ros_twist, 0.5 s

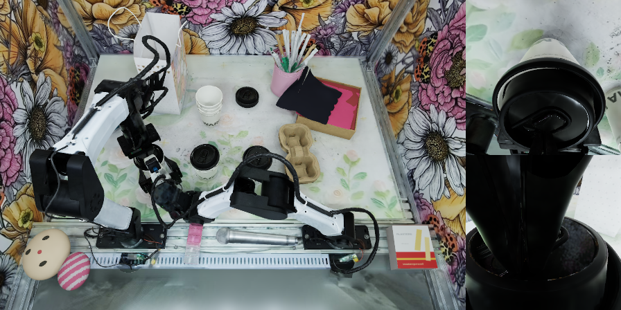R 210 258 67, 84 53 -14, 54 -84 2, 78. L 202 259 137, -15 -7 -99, 52 -85 -2, 5. Camera -183 24 889, 46 -2 -89, 0 -100 2

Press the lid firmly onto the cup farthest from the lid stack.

right_twist: {linear: {x: 0.001, y: -0.002, z: 0.002}, angular: {x: 0.01, y: 0.00, z: -0.02}}
right_gripper: {position: 0.076}
left_twist: {linear: {x: 0.008, y: -0.014, z: 0.126}, angular: {x: -0.10, y: -0.12, z: 0.01}}
left_gripper: {position: 0.005}
